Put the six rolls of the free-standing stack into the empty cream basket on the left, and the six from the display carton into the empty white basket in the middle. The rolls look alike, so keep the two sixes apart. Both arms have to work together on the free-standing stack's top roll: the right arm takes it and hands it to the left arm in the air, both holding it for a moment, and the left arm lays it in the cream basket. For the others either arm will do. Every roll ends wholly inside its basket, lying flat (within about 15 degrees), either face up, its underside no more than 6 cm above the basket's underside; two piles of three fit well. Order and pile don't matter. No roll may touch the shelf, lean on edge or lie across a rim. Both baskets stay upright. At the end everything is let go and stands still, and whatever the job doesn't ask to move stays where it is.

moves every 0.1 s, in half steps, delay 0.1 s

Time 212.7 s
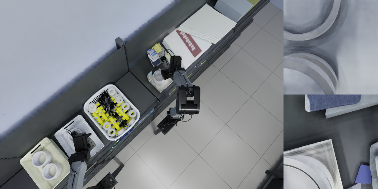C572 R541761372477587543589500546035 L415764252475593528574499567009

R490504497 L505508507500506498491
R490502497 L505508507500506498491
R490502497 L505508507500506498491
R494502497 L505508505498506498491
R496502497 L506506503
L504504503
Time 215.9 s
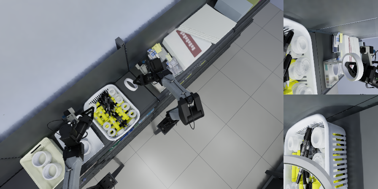C572 R482733339413548495542581540009 L435715300534523591529405513051

R409462425442496537492 L554490546518508440500
R418470432446496529492 L554494548516508442500
R424480439446494525492 L552498550516506442500
R434494449452496514492 L555496558514504445500
R445498458457498504492 L555492568511502449500
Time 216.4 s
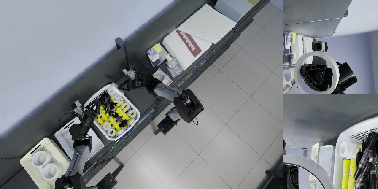C572 R463726327404521482516596525009 L445711310542489590499401489051

R467498477472502498492 L551480572507500463500
R484496496482504498492 L545462567505498476500
R495494507492506499492 L539456554504496484500
R495492507 L536458547503496490500
R497492506 L524474532501496492500
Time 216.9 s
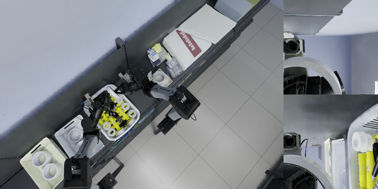C572 R459727324404520479518598512009 L454709321541482589485402487051

R497492506 L513484520501496494500
R497492504 L506486513
R498492502 L508486513
R498492502 L511486512
R498492502 L511486512
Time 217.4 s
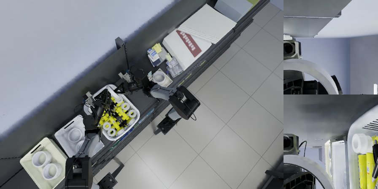C572 R459727324404520480518598511009 L455709323539481590484402487051

R498492502 L509490507
R498492500 L503494505
R498492500 L501498504
R498492502
R498494502
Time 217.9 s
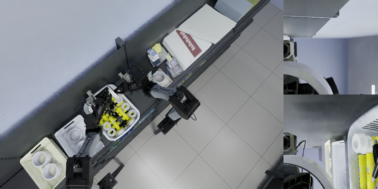C572 R459727324404520480518598511009 L456707324539480590483402486051

R498494502
R500494502
R500494502
R500494502
R500496502
hold
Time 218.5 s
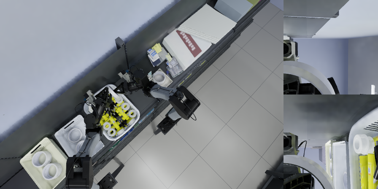C572 R459726324404519480517598512009 L456707324539480590483402486051

hold
hold
L500500498500502500460
L500500498500502500460
L500500498500500500470
L500500500500500500487
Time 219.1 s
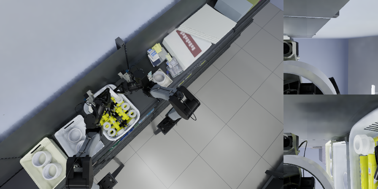C572 R459726325404519481517598513009 L456707324538481590482402487011

L500498498502500502490
L500498498502500502490
L500500498502500502490
R500500498498500500528
R500500498498500500528
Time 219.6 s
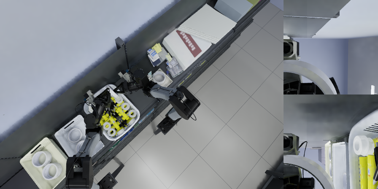C572 R459726325404519481517598513016 L456707324539481590482403487010

R517496510498498500520 L487502488
R533492527 L475506476
R558494536503506492500 L458518456493500509491
R571496538508510485500 L438528439481500518491
R578498533515516476500 L435512430476502531491
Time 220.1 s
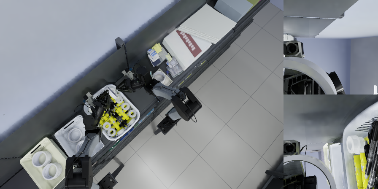C572 R467728330405527485527596504036 L451714321538490592485401495009

R576496535522522471500 L447488430476506541491
R579502539527528463500 L461484430479510548491
R584510548528534455500 L465490435481512550491
R590518553527536449500 L460496440481512552491
R592522553528538445500 L455488447483512552491
